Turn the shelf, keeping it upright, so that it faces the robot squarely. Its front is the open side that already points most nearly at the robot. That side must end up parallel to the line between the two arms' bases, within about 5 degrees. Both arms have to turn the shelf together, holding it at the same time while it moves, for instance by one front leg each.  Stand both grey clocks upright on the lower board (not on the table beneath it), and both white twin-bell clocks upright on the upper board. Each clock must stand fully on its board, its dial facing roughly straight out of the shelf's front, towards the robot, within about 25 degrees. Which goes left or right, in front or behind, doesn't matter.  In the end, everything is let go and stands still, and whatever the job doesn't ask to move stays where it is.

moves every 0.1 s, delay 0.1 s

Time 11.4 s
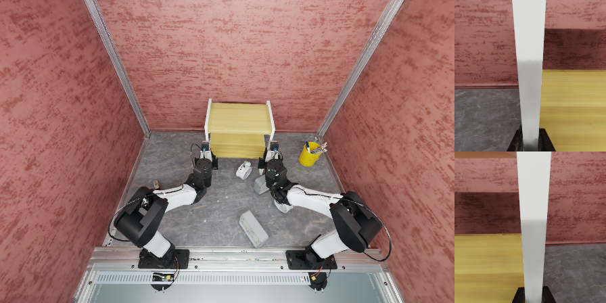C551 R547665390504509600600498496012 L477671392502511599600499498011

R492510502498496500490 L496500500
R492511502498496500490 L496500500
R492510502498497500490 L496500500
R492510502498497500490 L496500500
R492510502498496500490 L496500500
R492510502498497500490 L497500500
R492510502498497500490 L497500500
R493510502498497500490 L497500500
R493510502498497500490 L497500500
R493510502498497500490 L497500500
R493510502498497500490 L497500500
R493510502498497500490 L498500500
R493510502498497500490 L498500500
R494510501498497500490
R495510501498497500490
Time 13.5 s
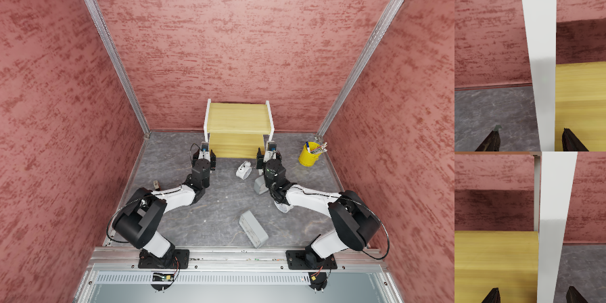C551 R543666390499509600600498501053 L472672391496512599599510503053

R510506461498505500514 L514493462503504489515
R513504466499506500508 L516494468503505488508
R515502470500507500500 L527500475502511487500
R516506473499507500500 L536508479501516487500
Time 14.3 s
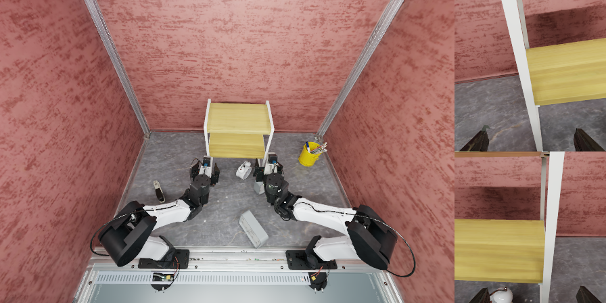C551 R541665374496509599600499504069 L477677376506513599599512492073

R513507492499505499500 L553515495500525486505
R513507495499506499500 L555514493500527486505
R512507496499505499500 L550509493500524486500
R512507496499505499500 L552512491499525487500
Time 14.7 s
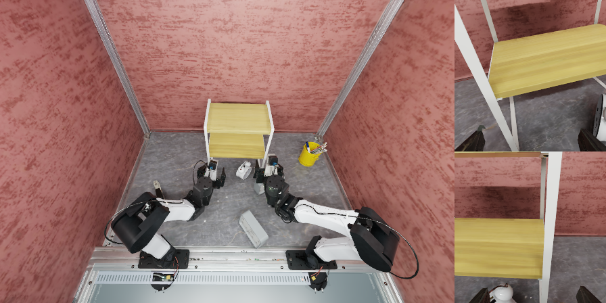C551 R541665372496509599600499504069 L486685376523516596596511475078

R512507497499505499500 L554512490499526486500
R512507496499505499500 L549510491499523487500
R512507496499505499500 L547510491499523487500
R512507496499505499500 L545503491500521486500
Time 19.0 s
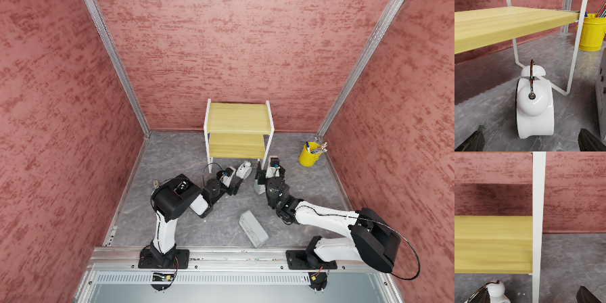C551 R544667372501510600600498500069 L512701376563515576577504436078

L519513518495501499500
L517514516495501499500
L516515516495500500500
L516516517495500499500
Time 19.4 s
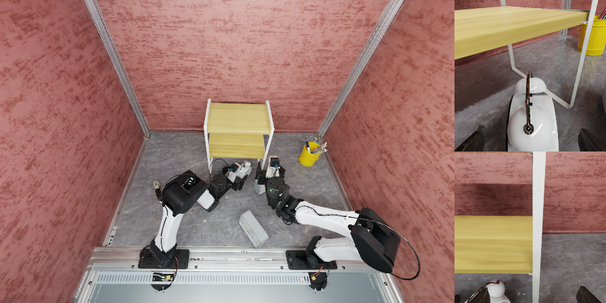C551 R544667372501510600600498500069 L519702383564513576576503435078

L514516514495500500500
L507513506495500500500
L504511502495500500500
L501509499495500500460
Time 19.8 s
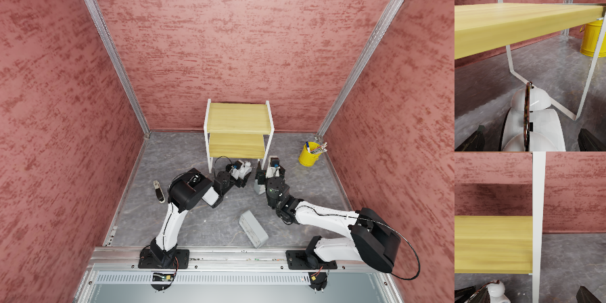C551 R544667372501510600600498500069 L523704388564513576576503435078

L501509498495500500460
L501509498495500500460
L501509499495500500460
L501509499495500500460
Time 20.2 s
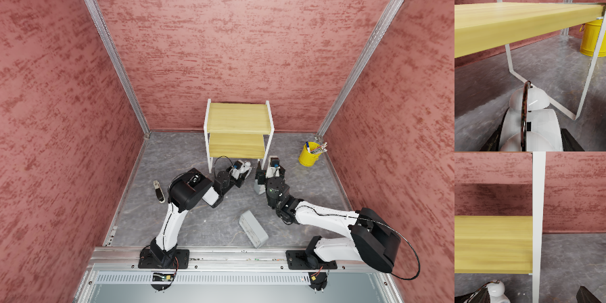C551 R544667372501510600600498500069 L523704388564513576576503435046

L501509499495500500460
L500503499495500500490
L500498498494500501490
L499489490496501501490
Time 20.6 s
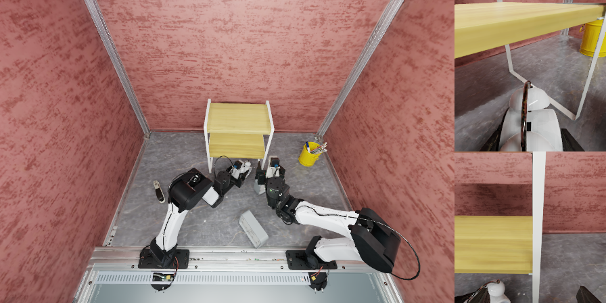C551 R544667372501510600600498500069 L523704388564514576576503435046

L497480482497501501490
L494479468500503499490
L492479459503504498490
L492479462505503496490
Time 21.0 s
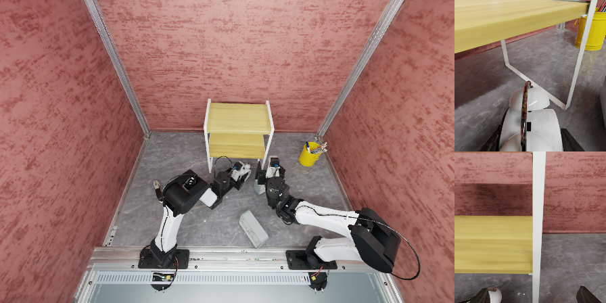C551 R544667372501510600600498500069 L522704382565520573574503433046

L490477463507503495490
L488476463508504494490
L485475460508504494490
L489475471508503494490
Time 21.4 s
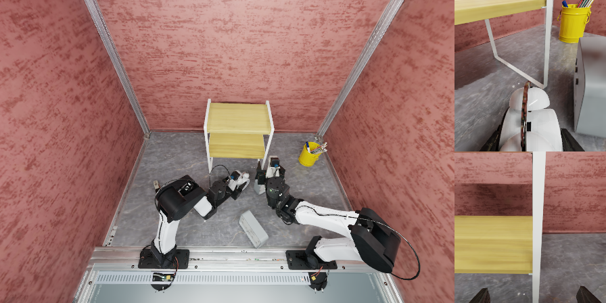C551 R544667372501510600600498500069 L518704368569520570571503429046

L489472471508505493490
L488469469508506491490
L484467461508508490490
L491466469508507490490
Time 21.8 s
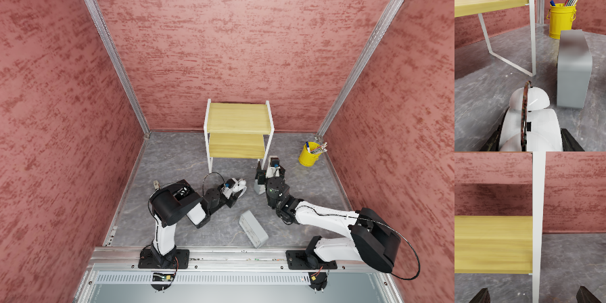C551 R544667372501510600600498500069 L513704358572520567567503426046

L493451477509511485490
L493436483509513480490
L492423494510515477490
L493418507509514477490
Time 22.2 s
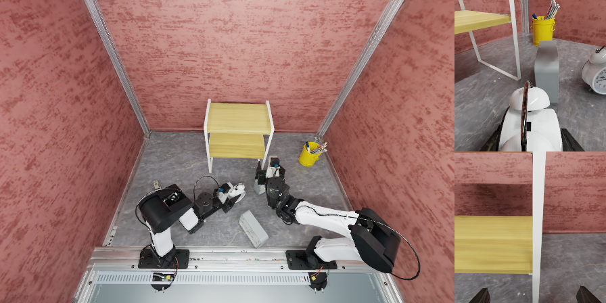C551 R544667372501510600600498500069 L510696351580511559560501420046

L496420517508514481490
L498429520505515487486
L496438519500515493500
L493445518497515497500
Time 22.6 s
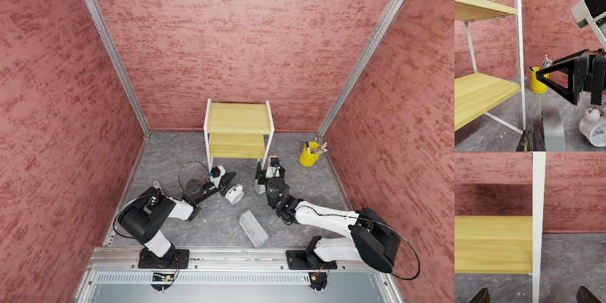C551 R544667372501510600600498500069 L508669360585486551552501414000

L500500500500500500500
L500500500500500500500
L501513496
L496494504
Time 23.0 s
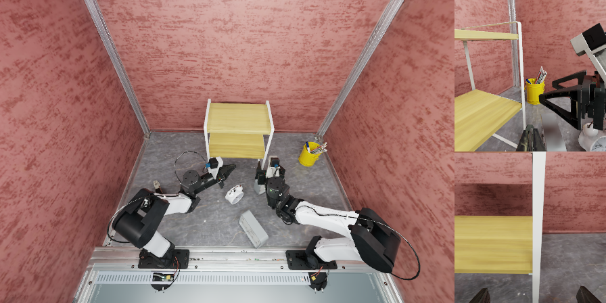C551 R544667372501510600600498500069 L508662362587484546547501412000

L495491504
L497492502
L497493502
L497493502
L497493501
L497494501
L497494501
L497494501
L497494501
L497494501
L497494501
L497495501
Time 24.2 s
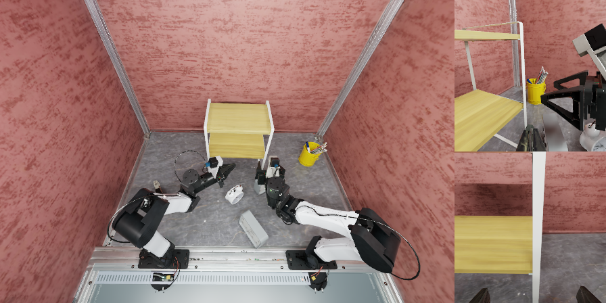C551 R544667372501510600600498500069 L507662363587484546547501412000

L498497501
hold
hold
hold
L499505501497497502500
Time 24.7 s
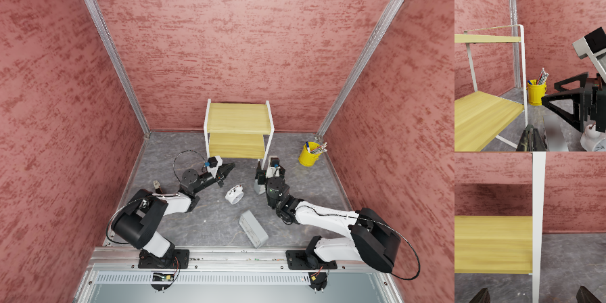C551 R544667372501510600600498500069 L507661363587483547548501412000

L499512501495495504500
L499524496492491508532
L499537492489489512532
L500549484486487516540
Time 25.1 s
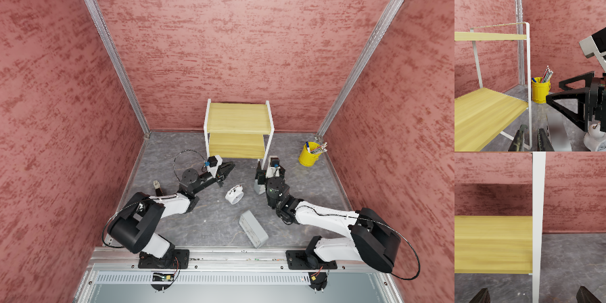C551 R544667372501510600600498500069 L506662363585487551552500414020

L498553483486487518540
L496547488488488516536
L494544491489489514521
L495540491490490513508
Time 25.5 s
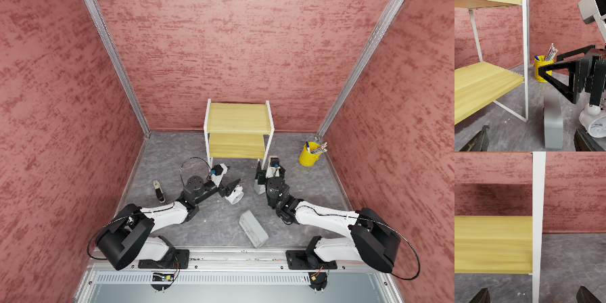C551 R544667372501510600600498500069 L507670357581503559559499419074

L496537489491492512500
L496530490493494510500
L495526492494495508500
L496524491495496507500
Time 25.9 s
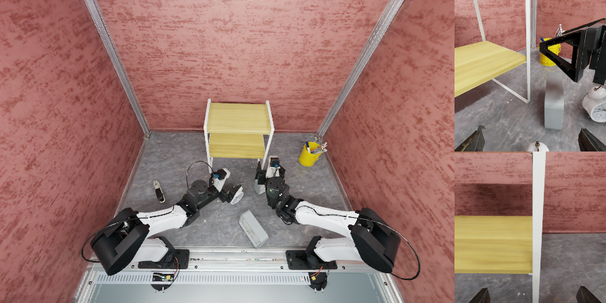C551 R544667372501510600600498500069 L507677354576513564564499423079

L498522490495497507500
L499520490496498506500
L498518492496498505500
L498516492497498504500
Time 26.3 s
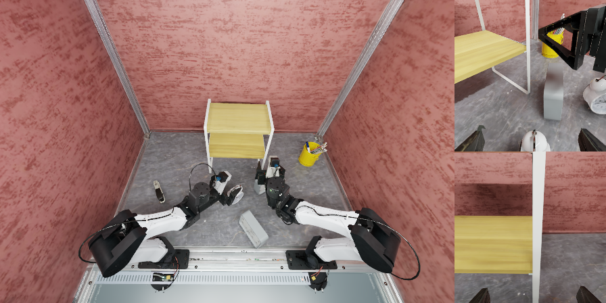C551 R544667372501510600600498500069 L507680352574519565566499425079

L500515490497499504500
L500514491498500503500
L499512493498500503500
L497512496498499502500
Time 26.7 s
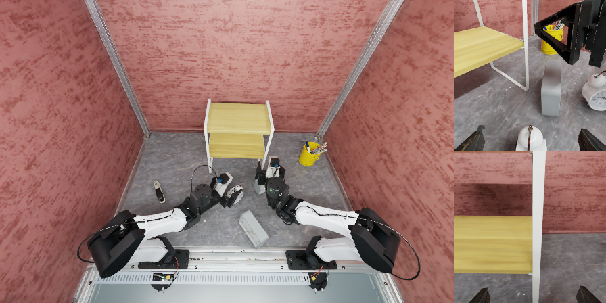C551 R544667372501510600600498500069 L508681350573521565566500425079

L498511496
L498511496
L498511495
L499511495
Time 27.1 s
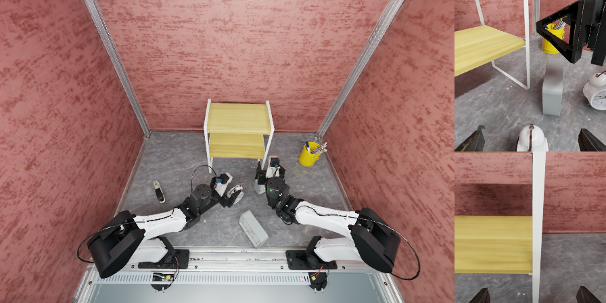C551 R544667372501510600600498500069 L507681351573521565567500426079

L499510495
L499510495
L499510495
L499510495
L499510495
L499510495
L499508496
L499504499
hold
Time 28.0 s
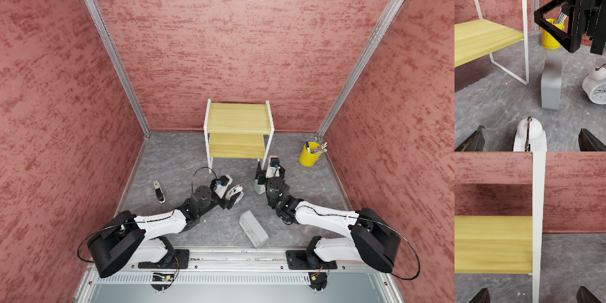C551 R544667372501510600600498500069 L507684349572523565567500426079

hold
hold
L502499501502502498500
L504499502503503497500
L505509504504504497500
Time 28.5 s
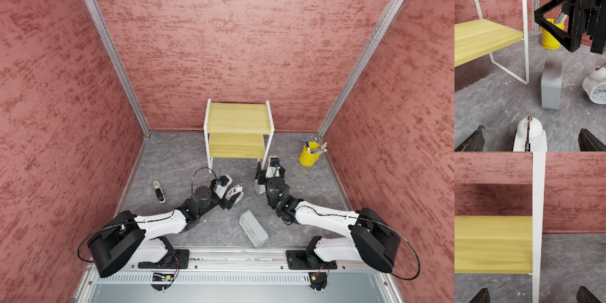C551 R544667372501510600600498500069 L507684349573523565567500425079

L506517504504504497500
L504522505503504497500
L504518505504503497500
L505510506505503495500
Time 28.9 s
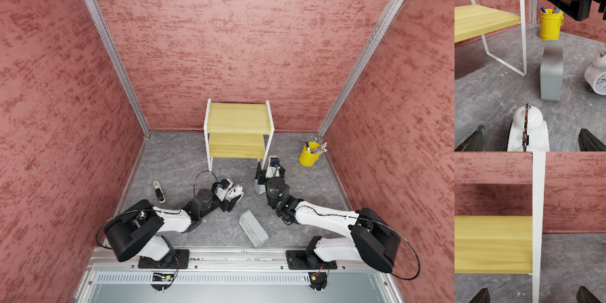C551 R544667372501510600600498500069 L508694350574525563565499424079

L506508505506502495500
L505509504505502496500
L504510504505501497500
L503509503503502498500
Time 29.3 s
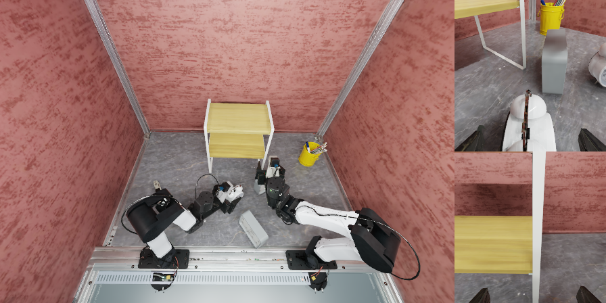C551 R544667372501510600600498500069 L509701351574523563565499424079

L502509502502502499500
L501504501
hold
L500499501502501500460
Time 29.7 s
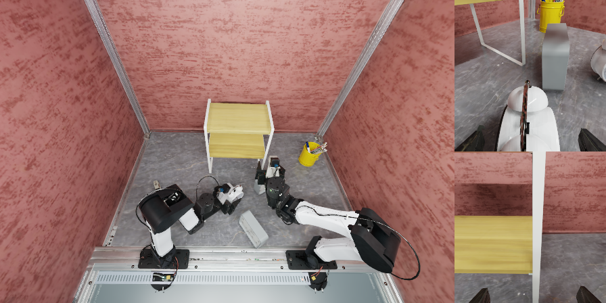C551 R544667372501510600600498500069 L509704351575523562564499423079

L500500501502501500460
L500501501501501500460
L500501500501501501460
L500501501501501501460
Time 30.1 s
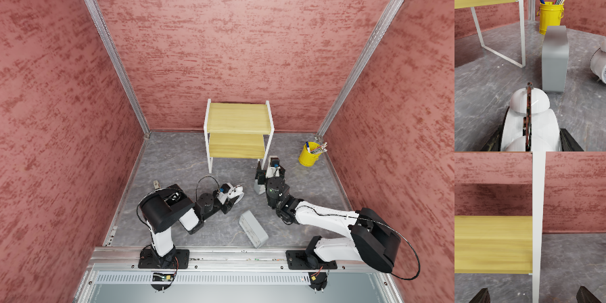C551 R544667372501510600600498500069 L509704351575522563564499423045

L500501501501501501460
L500500500500501502490
L499499499498501503490
L499493499498501504490
L499488499498501504490
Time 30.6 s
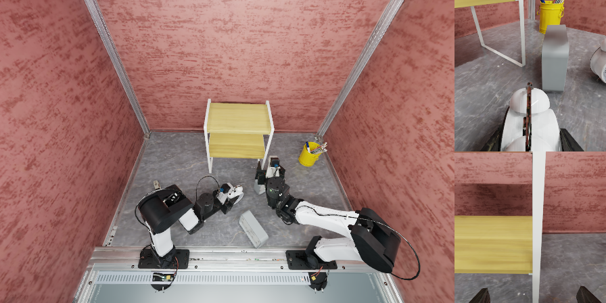C551 R544667372501510600600498500069 L509703351575523562564499423045

L500478499498502503490
L502470499499503502490
L504453506500505500490
L505440512501508498490
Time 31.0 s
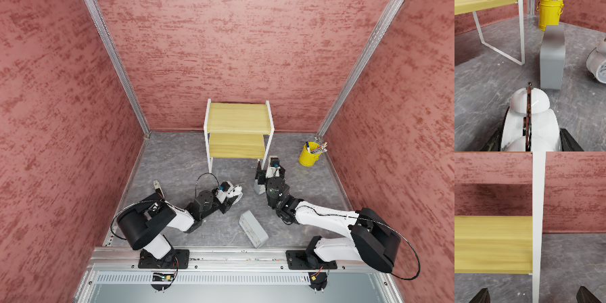C551 R544667372501510600600498500069 L508698350574528561564498423045

L501430519502509497490
L498428519502511497490
L496430518501512498490
L496431516501514499490
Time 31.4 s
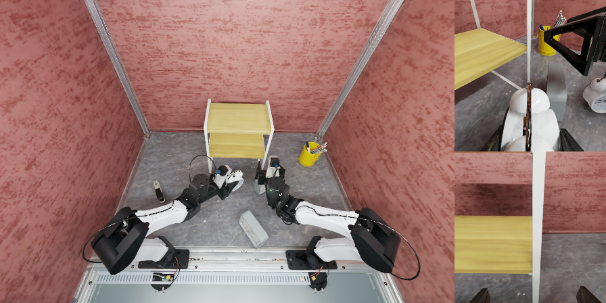C551 R544667372501510600600498500069 L507676358578522559561497421045

L496430515501514499490
L495428513502514499490
L494426512502514498490
L493427512502514498490
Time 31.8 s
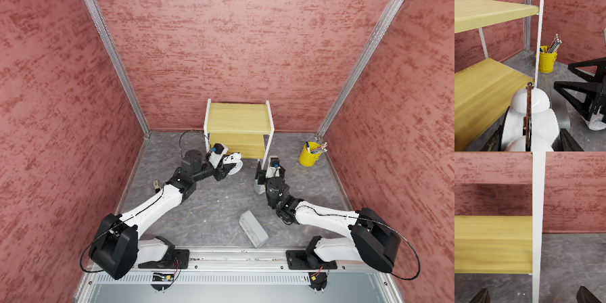C551 R544667372501510600600498500069 L504654366582519553555496417045

L492431513501514498490
L491433512500514498490
L490435514500514498490
L490436517500515497490
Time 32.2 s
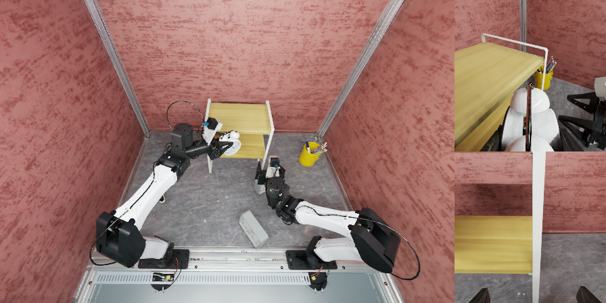C551 R544667372501510600600498500069 L500631374587515547548496412045

L490446526501515497490
L491457533501516497490
L492476535501515498490
L493489533501514498490
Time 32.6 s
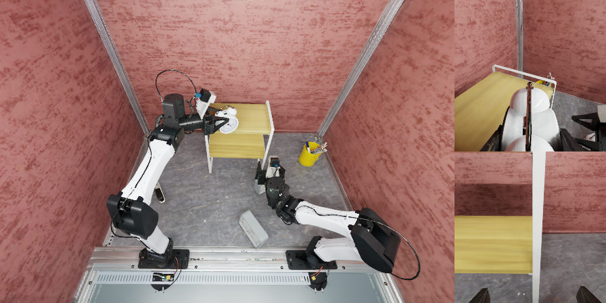C551 R544667372501510600600498500069 L496613387592510539539496408045

L494495526501512498490
L496493514502510499490
L496491510504508499490
L496491508505507499490
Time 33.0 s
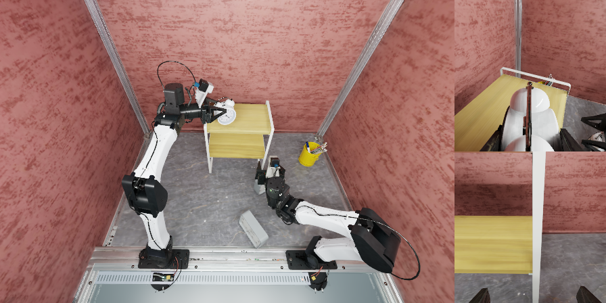C551 R544667372501510600600498500069 L495615399594510532532493406045

L496492509505506498490
L495496510504505499490
L495497509504504499490
L496493505505504499490
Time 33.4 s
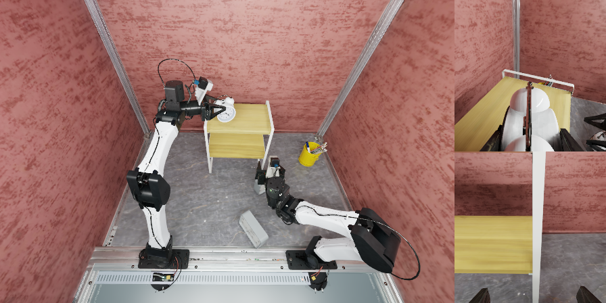C551 R544667372501510600600498500069 L495615403595509529529493405045

L495492503505504499490
L495491503505503499490
L495493504505503499490
L495495506504503499490
